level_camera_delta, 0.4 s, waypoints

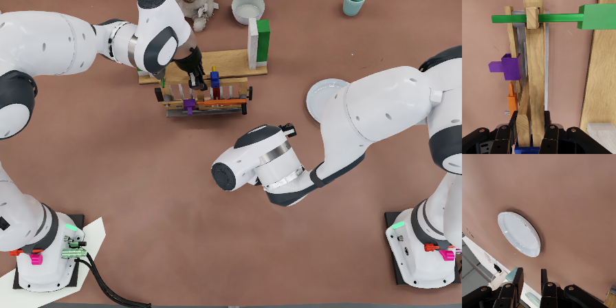R 141 1078 567, 48 61 63, -80 61 2, 25. L -94 1063 714, 25 97 1, -8 0 100, 32. Camera 1232, -1 91 41, 100 1 0

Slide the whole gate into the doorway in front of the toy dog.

R500500500500500500501 L499494516500500499468
